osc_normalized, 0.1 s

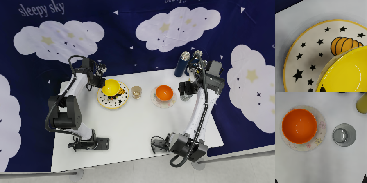R 255 -296 264, 45 8 -89, 16 -99 -1, 91. L 353 196 112, 32 -27 -91, -34 -93 16, 6. Camera -135 -46 937, 47 2 -88, 4 -100 0

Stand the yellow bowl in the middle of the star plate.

[0.000, 0.000, 0.000, 0.000, 0.000, 0.000, -1.00, 0.000, 0.000, -0.026, 0.002, -0.006, 0.002, 1.00]
